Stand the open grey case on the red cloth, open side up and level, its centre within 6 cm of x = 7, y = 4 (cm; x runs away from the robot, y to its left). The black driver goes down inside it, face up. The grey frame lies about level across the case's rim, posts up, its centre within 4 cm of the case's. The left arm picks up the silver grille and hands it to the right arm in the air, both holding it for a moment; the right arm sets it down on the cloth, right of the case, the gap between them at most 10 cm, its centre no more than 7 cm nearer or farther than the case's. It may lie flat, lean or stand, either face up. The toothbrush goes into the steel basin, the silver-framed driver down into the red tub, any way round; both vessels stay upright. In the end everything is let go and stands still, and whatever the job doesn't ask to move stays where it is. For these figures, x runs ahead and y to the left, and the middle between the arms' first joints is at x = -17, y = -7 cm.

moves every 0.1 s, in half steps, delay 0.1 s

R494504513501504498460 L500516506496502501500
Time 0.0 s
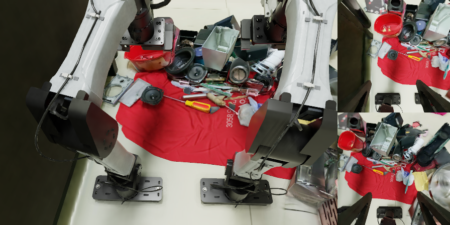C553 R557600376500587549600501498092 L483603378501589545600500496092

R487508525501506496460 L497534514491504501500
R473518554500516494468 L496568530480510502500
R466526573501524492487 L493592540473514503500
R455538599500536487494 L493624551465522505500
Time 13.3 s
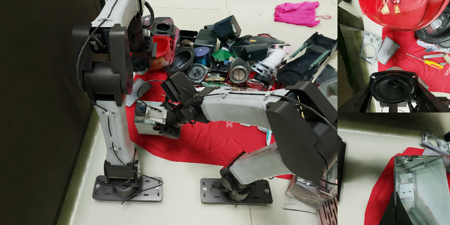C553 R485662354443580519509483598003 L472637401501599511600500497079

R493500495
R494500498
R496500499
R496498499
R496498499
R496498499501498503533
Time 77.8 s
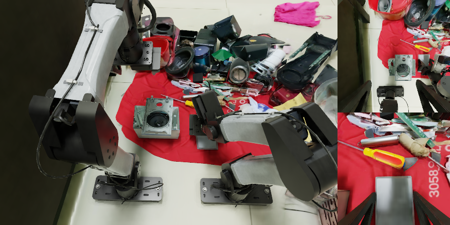C553 R529676369502579561600499498084 L475617371502595530600499497091

L494492504
L494494504
R497496501 L494494504
R496480499 L494494504
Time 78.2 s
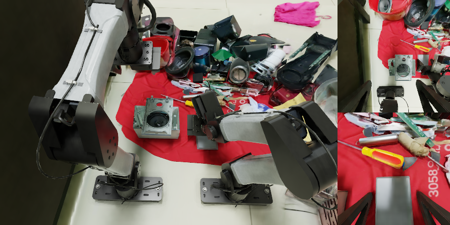C553 R529677369503579561600498497092 L475617371502595530600499497091

R497464497 L494494504
R496426499505500504500 L494494504
R489392507510500508500 L494494504
R495364507505500510500 L494494504
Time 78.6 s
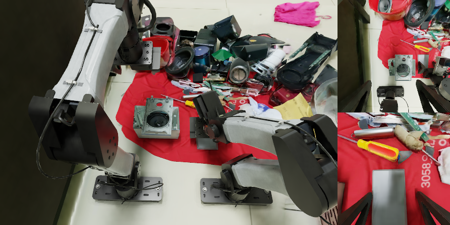C553 R532674365505582557600495497092 L475617371502595531600499497091

R506358502497500509500 L497496503
R513362498490500511500 L497496503
R517370495485496512500
R513390494485492512500
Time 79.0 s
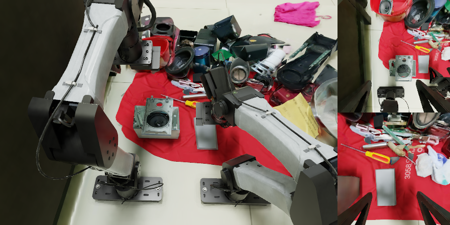C553 R536654362508587550600495493092 L475616372501595532600499497091

R506404496487490512500
R499430496492488512500
R494446498494490511500
R489464500499490510500
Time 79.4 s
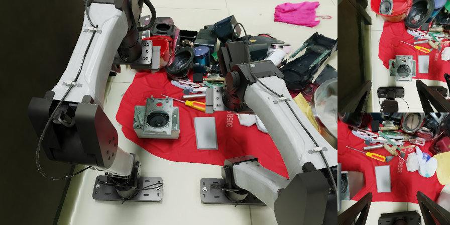C553 R541641359507591542600496493092 L475616372501595532600500497091

R486474504501492509500
R486480504502494507500
R488480504504496508500
R488480504504496508500
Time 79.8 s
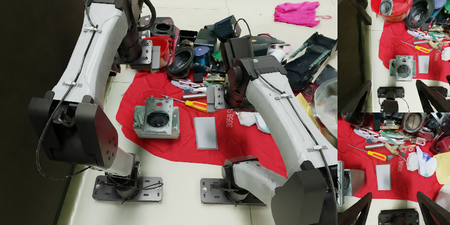C553 R541640359505591540600497495092 L475616372501595532600500497091

R488478504504496508500
R488478504504496508500
R488478504504496508500
R490480505504496506500
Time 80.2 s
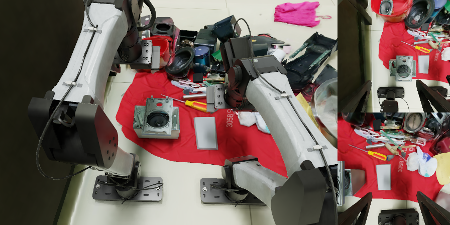C553 R541640359505591540600497496092 L475616372501595532600500497091

R490480505504496506500
R490480503504498506500
R490480503504498506500
R490480505504498508500
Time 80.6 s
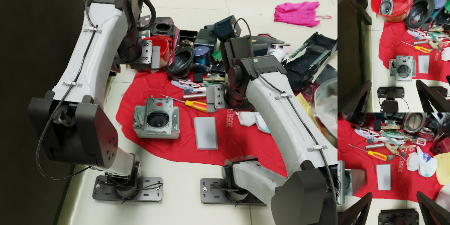C553 R541640359505591540600497496092 L475616372501595532600500497091

R490480505504498508500
R490480503504498506500
R490480505504498506500
R490480505504498506500
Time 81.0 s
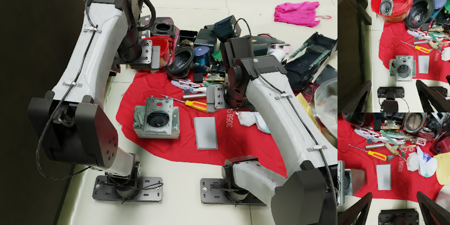C553 R541640359505591540600497496092 L475616372501595532600500497091

R488480504504498508500
R489480502504496508500
R488480504504496506500
R490480505504498506500
R490480503504498506500
R490480503504498508500
R488480504504498508500
R490480505504498506500
R490480503504498506500
R490480505504496506500
R488480504504496508500
R488480504504498508500
R490480505504498506500
R490480503504498506500
R490480503504498506500
R490480505504498508500
R488480504504498508500
R490480505504498506500
done
